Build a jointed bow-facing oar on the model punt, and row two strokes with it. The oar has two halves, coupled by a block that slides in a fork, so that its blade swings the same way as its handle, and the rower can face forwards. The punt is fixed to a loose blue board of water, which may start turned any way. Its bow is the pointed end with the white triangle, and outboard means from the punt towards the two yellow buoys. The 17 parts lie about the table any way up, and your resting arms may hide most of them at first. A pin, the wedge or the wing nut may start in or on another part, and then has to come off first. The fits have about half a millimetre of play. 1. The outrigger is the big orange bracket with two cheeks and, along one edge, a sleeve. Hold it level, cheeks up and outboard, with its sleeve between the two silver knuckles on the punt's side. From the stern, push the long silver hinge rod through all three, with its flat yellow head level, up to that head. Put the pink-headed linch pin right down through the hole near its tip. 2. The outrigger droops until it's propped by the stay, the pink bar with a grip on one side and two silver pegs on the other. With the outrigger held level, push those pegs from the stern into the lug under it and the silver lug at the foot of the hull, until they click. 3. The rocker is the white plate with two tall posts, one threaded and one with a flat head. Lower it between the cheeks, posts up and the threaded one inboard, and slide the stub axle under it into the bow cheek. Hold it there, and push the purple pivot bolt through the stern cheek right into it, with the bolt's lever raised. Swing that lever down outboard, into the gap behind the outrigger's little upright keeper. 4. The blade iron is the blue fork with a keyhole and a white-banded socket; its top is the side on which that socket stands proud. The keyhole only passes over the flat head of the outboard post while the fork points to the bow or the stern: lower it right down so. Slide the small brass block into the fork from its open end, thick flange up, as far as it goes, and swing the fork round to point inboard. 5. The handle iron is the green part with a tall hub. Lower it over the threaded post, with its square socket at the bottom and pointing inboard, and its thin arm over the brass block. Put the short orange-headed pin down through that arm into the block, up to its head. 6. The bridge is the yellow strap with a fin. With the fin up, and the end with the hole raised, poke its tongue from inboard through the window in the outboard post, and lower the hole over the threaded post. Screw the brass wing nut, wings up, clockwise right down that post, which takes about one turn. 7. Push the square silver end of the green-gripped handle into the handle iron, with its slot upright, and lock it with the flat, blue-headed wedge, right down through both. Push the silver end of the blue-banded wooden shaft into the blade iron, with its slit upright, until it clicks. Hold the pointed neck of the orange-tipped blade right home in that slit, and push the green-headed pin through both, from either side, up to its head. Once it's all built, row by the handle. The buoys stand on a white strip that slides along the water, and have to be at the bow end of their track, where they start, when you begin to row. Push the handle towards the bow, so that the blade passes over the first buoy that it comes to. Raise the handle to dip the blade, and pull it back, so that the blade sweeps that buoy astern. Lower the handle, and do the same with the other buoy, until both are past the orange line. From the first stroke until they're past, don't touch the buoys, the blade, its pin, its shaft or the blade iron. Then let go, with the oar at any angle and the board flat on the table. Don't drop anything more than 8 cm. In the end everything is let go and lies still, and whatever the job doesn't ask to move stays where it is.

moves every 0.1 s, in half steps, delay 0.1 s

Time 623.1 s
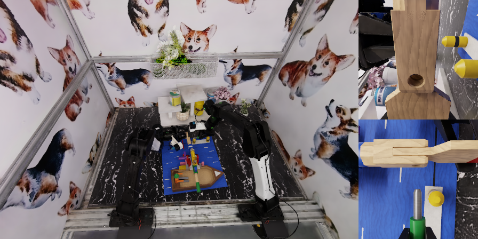C548 R526693385456589487483506598012 L511692394599497514504600497043

L502502496
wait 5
R494498499
R488498498
R484498496
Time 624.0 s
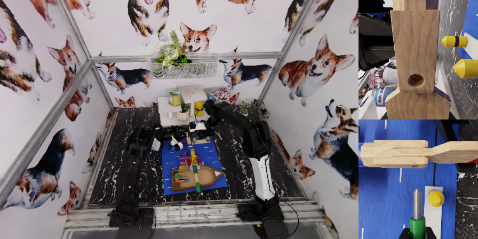C548 R525693384456589487482506598012 L511692394599497514504600497043

R481496497
R482496500
R480496503
R486496506
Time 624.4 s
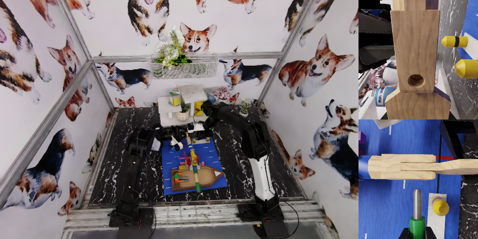C548 R523693382456589486482507598012 L511692394599497514504600497043

R491496509
R496496512504504502490
R497496514504504502490
R497496514504504500490
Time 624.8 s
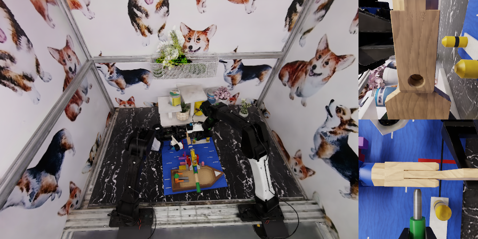C548 R522693382456589485482507598012 L511692394599497514504600497043

R497496514504504500490
R497496514
R496496512
R498498508
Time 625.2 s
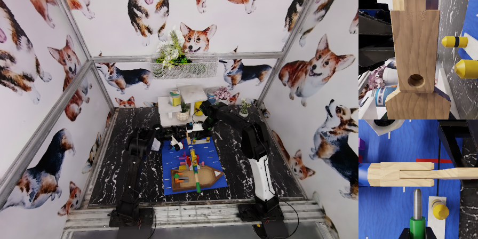C548 R522693383456589487483506598012 L511692394599497514504600497043

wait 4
R496502498
R494502499499500502490
R490502497
R488502498
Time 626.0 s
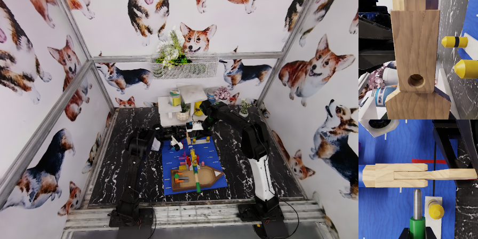C548 R521692384456589488484505599012 L511692394599497514504600497043

R486502497499498502490
R484502496
R483504493498498504490
R481506492
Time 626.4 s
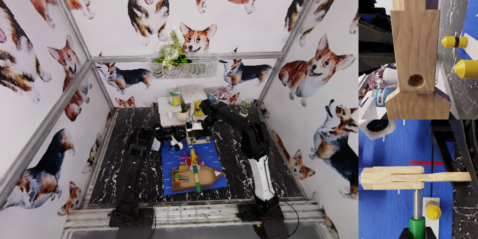C548 R521692384456589489484504599012 L511692394599497514504600497043

R482506491497496505490
R482506491497496505490
R482506491497496505490
R483506489495496504490
R483506489496496503490
R483506489496496503490
R484506492496496503490
R485506490496496503490
R485506490
R487506491
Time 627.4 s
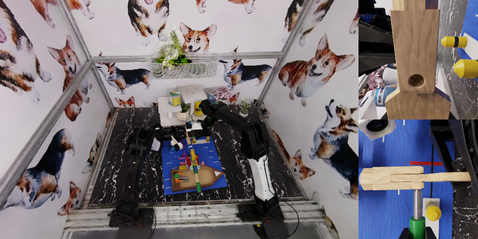C548 R521692384456589489484504599012 L511692394599497514504600497043

R489504492
R489504492
R490502493
R490500493
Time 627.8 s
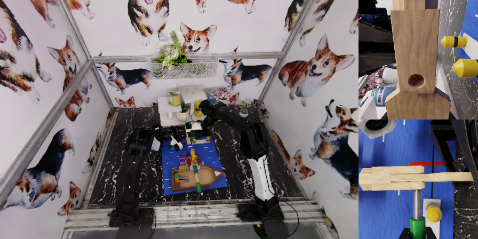C548 R520693384456589489484505599012 L511692394599497514504600497043

R489500492
R490500493
R490500493
R490500493
R490500493
R490500493
R490500493
R494504490497496501490
R498508487497494496490
R498508487497494496490
R498510487499494497490
R498510487499494497490
R496510487499494497490
R496508487499494497490
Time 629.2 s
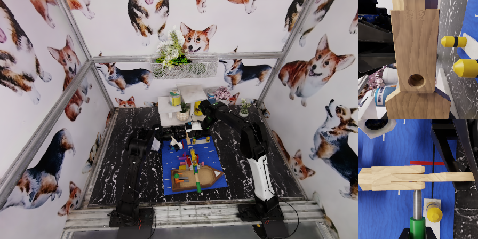C548 R520693384457589489484505599012 L511692394599497514504600497043

R494508490499494497490
R491506491499494497490
R489504492
R489504492
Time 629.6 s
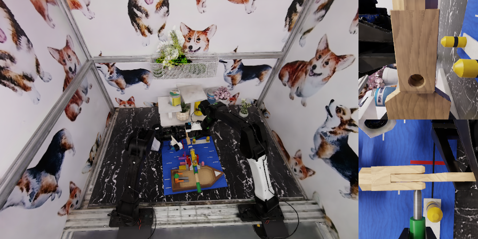C548 R520693383458590488483506598012 L511692394599497514504600497043

R491502495
R515502501 L496500500
R520502501 L496500500
R520502501 L496500500
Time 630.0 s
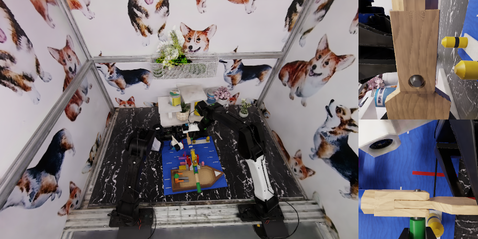C548 R516693383457589488480504598012 L512692394599497514504600497043

R520502501 L496502500
R520502501 L496500500
R518502500 L496500500
R518502500 L496502500
R514502498 L496502500
R513502498 L496502500
R513502498 L496502500
R513502498 L496502500
R511502497 L496502500
R511502497 L496502500
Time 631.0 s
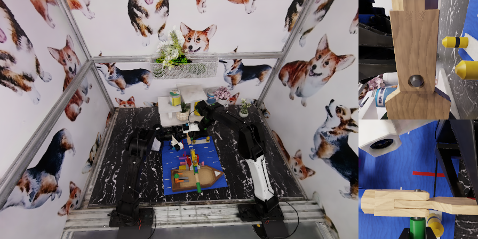C548 R516693383456589487480504598012 L512692394599497514504600497043

R511502497 L496502500
R511502497
R511502497
R511502497
R511502497
R509502496
R509502496
R508502497
R506502497
R506502497
R506502497
R506502497
R506502497
R506502497
R506502497
R502502496
R496500495496502498490
R489500494
R485500494497504501490
R479500493
R473498495497506501490
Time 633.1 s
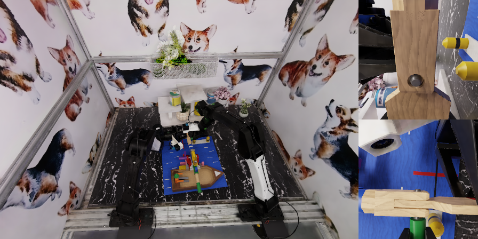C548 R516693383456589487480505598012 L512692394599497513504600497043

R473498495
R477498497
R478500500500504504490
R475502500499504506490
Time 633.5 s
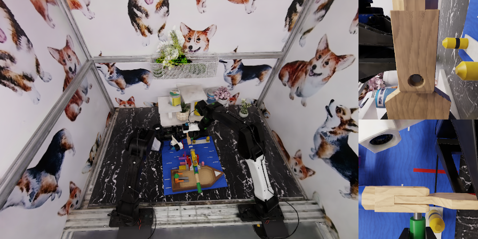C548 R517693383459590488481505598012 L512692394599497513504600497043

R475502500499504506490
R473500499499504506490
R475500500499504506490
R475500500501502507490
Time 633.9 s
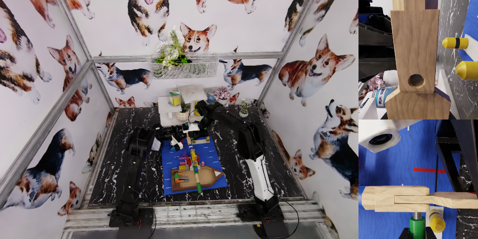C548 R517693382459590487483506598012 L512692394599497513504600497043

R477500501501500507490
R478500502503498508490
R478500502503498508490
R481500501503498508490
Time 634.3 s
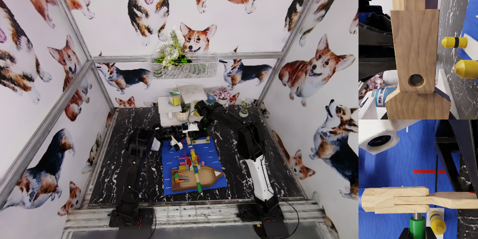C548 R516693382459590488484506599012 L511692394599497513504600497043

R487498502502498505490
R494498503
R496498503
R496498503
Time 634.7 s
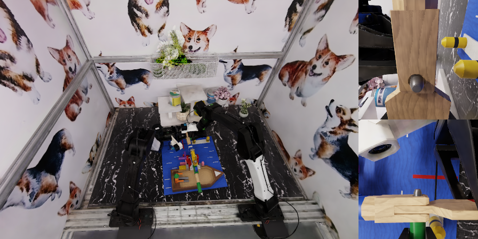C548 R515693382457590488483506598012 L511692394599497513504600497043

R496498503
R496498503
R496498503
R496498503
R496498503
R496498503
R496498503
R498498504
R498498504501500503514 L502500501500500500514
R496498503501500503510 L502500501500500500512
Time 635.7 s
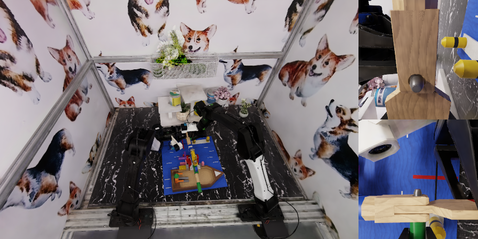C548 R515693382457589487483506598013 L511692394599497513504600497043

R496496503502500501508 L502500501500500500511
R506494510 L496496516500492500500
R511492510506502497500 L489496526498486499500
R511494510506502497500 L491496525498486499500
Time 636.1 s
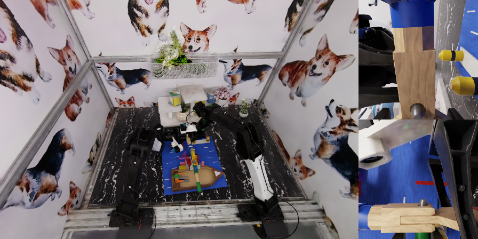C548 R513694381455588485482507598022 L513693390600497507503600498055

R511484510506502497500 L480496521498488499500
R512474511506502497500 L471496516498490499500
R512468511 L467496512498494499500
R511474508 L476494508
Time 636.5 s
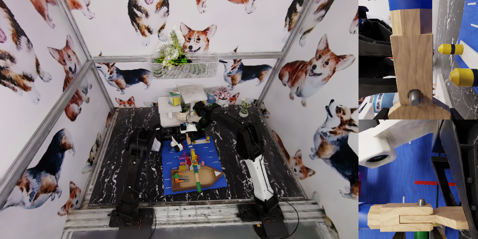C548 R513692382455588486482506598022 L511693392599498511503600497055

R513480505 L481492501
R516482504 L483492498
R515476506 L479492498
R515474506 L476492499
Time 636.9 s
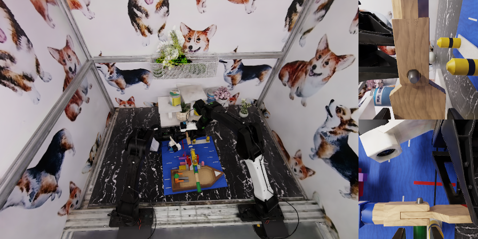C548 R513689382455588487482506598022 L508694393599498513503600496055

R516480504 L477490497
R517488502 L484490496
R514492503 L491490495
R512496502 L495488497
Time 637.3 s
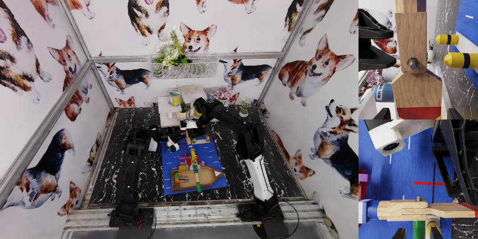C548 R513687382455588487482506598022 L506694393599498513503600496055

R513498505 L495490497
R513498505 L495490497
R513498505 L496490500
R510498503 L497490501
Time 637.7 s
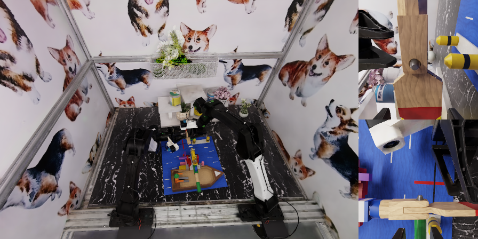C548 R513687382455588487482506598022 L506694392599497512503600496055

R507498504 L499490502
R504498505 L500492500
R503496504 L499492502
R503498504 L499492502
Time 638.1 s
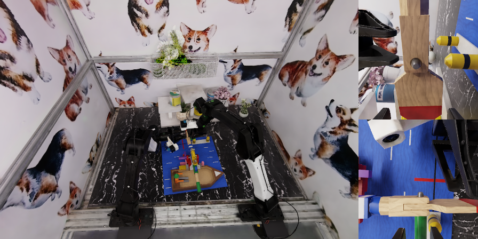C548 R514687382457589487482505598022 L505693392599497512503600496055

L500492500
L500492500
L500492500
L500494500
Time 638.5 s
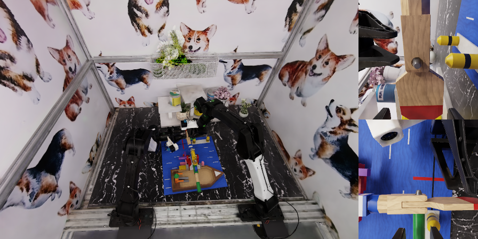C548 R514687383457589488483505598022 L505693392599497512503600496055

hold
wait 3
R513494493 L490494506
R526492489 L477486513
R541488483497504501500 L467478519
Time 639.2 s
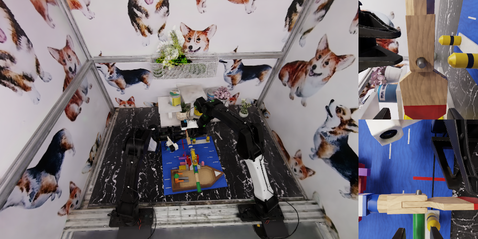C548 R515688382457589486483507598022 L504692393599497513504600497055

R547474484501506503500 L464472522
R557460482503514504513 L466470523
R564454477503522504513 L468470522
R573456473501528503507 L472474519
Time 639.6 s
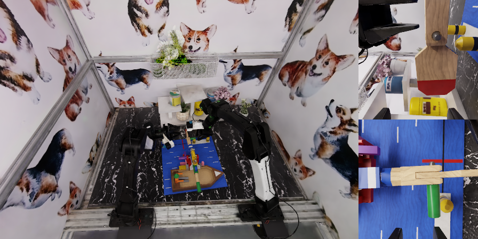C548 R525686379458590487488509599034 L498688396599497514504600498055

R575458474499532502500 L475476518
R576462476497534501500 L476476517
R577466475496536503500 L466470523
R577468473495536502500 L456462529
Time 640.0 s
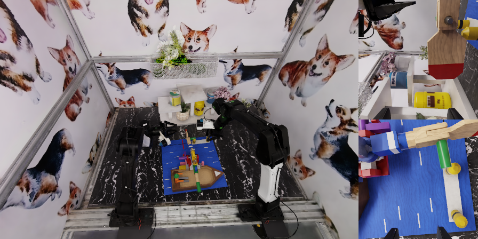C548 R539681375456590492505511599034 L493685398599497512504600498055

R578468471494536503500 L447456533
R577468470493536505500 L450458530494500499500
R578470464492536507500 L457462527488498498500
R573472459489536508500 L464466522485498499500
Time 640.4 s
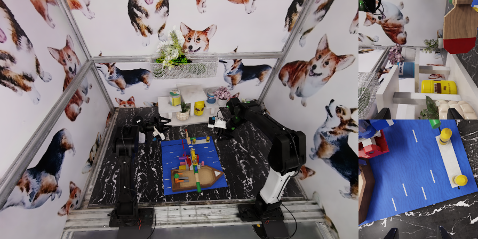C548 R553677372455590499523513596034 L484679403599496514504600496055

R572470457488534510500 L469466520479494498500
R570470457487534511500 L471466521472490497500
R568472457487532511500 L474470520466488496500
R564474450485532512500 L474478520463486494500
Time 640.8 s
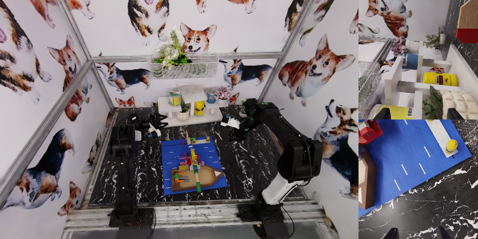C548 R567672368454589505541516590034 L479674405598497518505599488055

R561474444484532514500 L474486520458484494500
R557476442485530515500 L474494520456484493500
R525484423484530517500 L472488515456482493500
R492492408484532518500 L471484512455480492500
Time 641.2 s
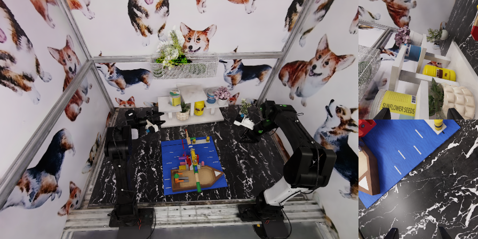C548 R580669362452587509556522580034 L475670407597498524509596472055

R472496411484528518500 L476484508458482494500
R451498425485530519500 L478484502461482493500
R437504440485532519500 L481486497458482494500
R427514446483532520500 L483492493458482494500
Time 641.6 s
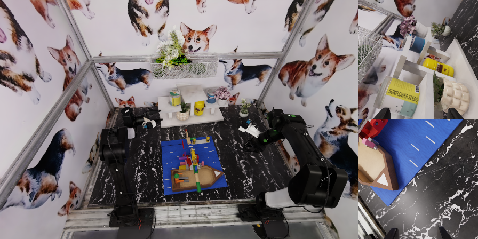C548 R575670348448585510564531570034 L471665406595500532514590458055

R423512453484536521500 L487488491458482494500
R423512457484540521500 L490488485459480492500
R427510462485538519500 L493494483459482492500
R426508464484540521500 L495494479459480492500
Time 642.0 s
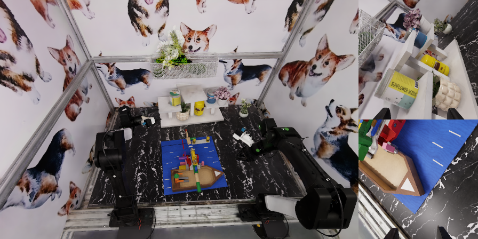C548 R564673338444582510570540558034 L470660403592504540521581445055

R426510465483542523500 L496494478457480491500
R431512468483540523500 L498496478459482492500
R430512470483542523500 L501494476461482493500
R431512473482544522500 L502496474459480492500
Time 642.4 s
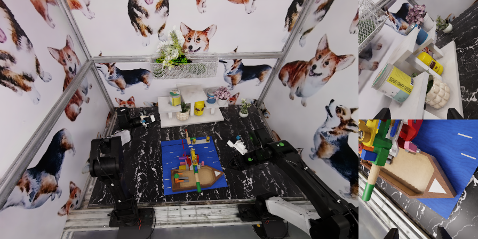C548 R553675329439578511573551545034 L469656399588508547528571435055

R437512478484542518500 L505502473461482493500
R435510482483544520500 L508500472459482492500
R432510483483546520500 L509500471456482493500
R436508484484542521500 L510504472459482492500
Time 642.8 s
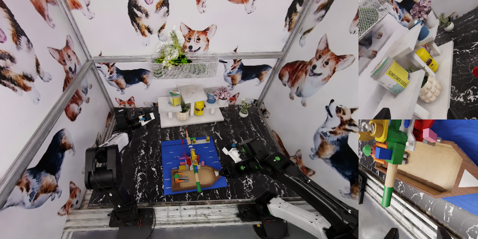C548 R543679320436576511575559530034 L468653393584513553537558428055

R434508488483546523500 L512500468459482492500
R428506491483548525500 L513502466456482493500
R432506496485544524500 L511506470461484493500
R428508500491538522500 L512502464456480493500
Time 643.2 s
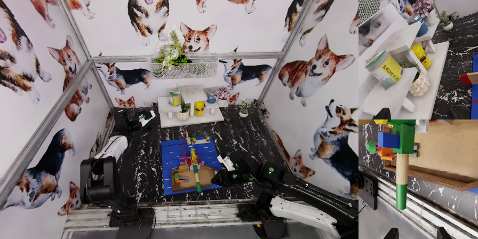C548 R534682312433573510574566514034 L470649388579519558545545423055

R424512507497532519500 L512502456452478493500
R429518515502526514500 L514496448446474492500
R439518522504520513500 L512492443444474491500
R458502528508518515500 L512492443444472491500
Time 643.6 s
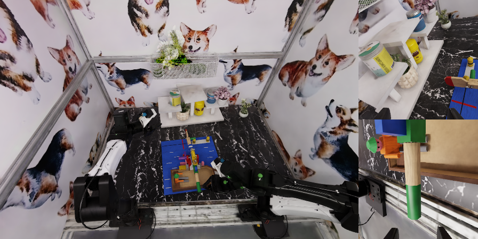C548 R525688310434574512575566505034 L472646379574528561555527421055

R471486525509514518500 L511490445444470491500
R480482521508510515500 L518490444445470494500
R485488515506506510500 L522492441445470494500
R491492513505506507500 L533514454446468495500
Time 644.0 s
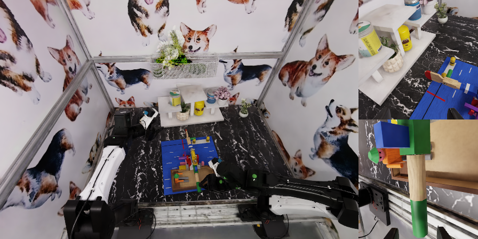C548 R523688312432571516572569503034 L475643369568540562565506424055

R492494511505506507500 L538534466446466496500
R493496510505504507500 L540556492445466498500
R495498506504504505500 L537564515448462500500
R496496503 L536566535453460500500
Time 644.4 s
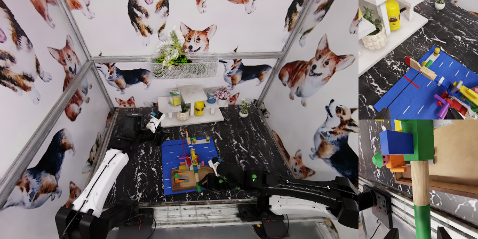C548 R522687314430569519571571502034 L483649363561555557574485434055

R497494501 L537570542454460501500
L538566545456460502500
L538560547459462501500
L528538537472472501500
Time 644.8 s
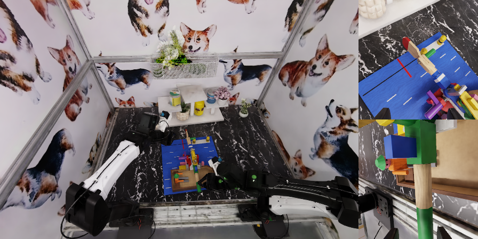C548 R522687314430568520570571502034 L490661367551569551584472453055

L524536531479476501500
L526532527486480502500
L527524526490488502500
L526522527495492502500
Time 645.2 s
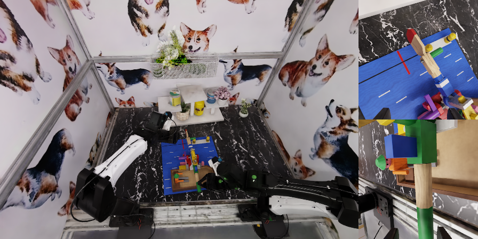C548 R522687314430568520570571503034 L493668369546575547588468465055

L522516527
L526512527
L528514528
L526518527
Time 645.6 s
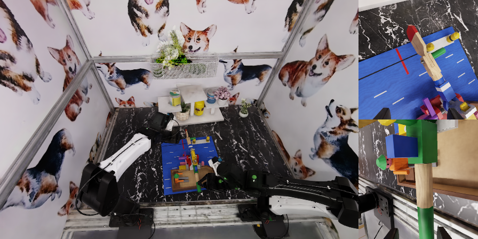C548 R522687314430568520570571503034 L494670371545576547589467468055

L525520526
L524518524
L524522519
L522524518
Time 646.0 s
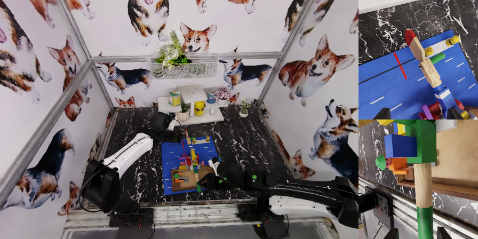C548 R522687314430568520570571503034 L496671372545575548589467468055

L522526518
L517524516
L514522512
L513520509
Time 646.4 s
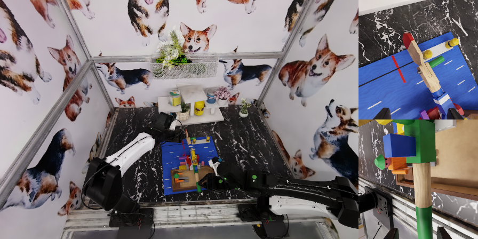C548 R522687314430569520570571502034 L497672374546575549589467468055

L511520508
L511520508
L508518506
L504510505
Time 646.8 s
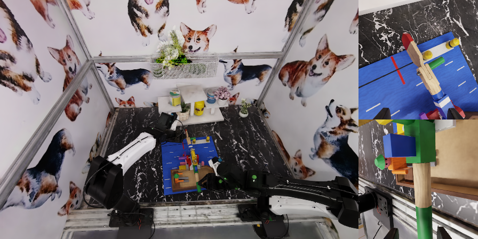C548 R522687314430569520570571502034 L499674374545575548589468468055

L501502503
hold
hold
hold
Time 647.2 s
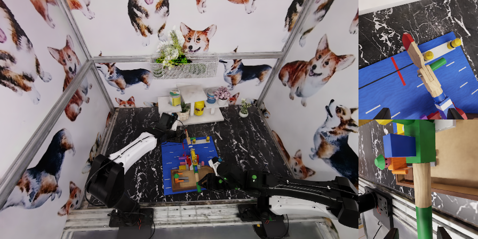C548 R522687314430569520570571503034 L499674375545575548589468468055

hold
R492512503502496501500
R488522505504492500500
R487524504504492500500
R487532504503492499500
R489532503503494499500
R489532503503494499500
